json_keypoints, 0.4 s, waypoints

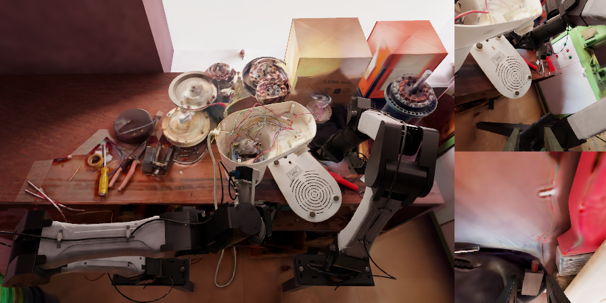R 361 -292 33, 13 24 -96, -75 66 6, 30. L 114 -69 232, 49 -71 -51, -30 -69 66, 27. Camera -93 20 858, 50 2 -87, 0 -100 -2
{"right": {"points": [344.9, -320.8, 148.5, 379.5, -308.7, 31.5, 342.1, -275.7, 34.6]}, "left": {"points": [54.7, 15.2, 293.3, 106.7, -85.5, 247.5, 120.7, -53.4, 216.6]}}

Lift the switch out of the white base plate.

{"right": {"points": [345.3, -321.5, 142.5, 377.6, -308.9, 24.9, 340.0, -275.9, 28.8]}, "left": {"points": [54.6, 15.1, 293.4, 107.0, -85.3, 247.3, 120.7, -53.5, 216.8]}}
